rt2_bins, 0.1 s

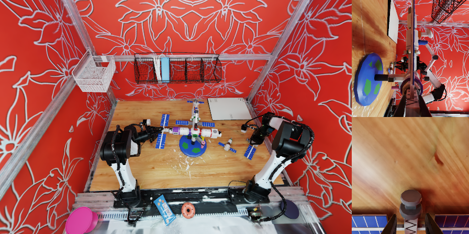R 323 -442 23, 6 7 -100, 76 -65 0, 38. L 348 164 146, 39 -92 0, 2 1 100, 16. Camera -148 96 863, 64 -2 -77, -3 -100 1

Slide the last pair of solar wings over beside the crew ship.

0 128 128 128 128 128 128 164 128 128 128 128 128 128 255
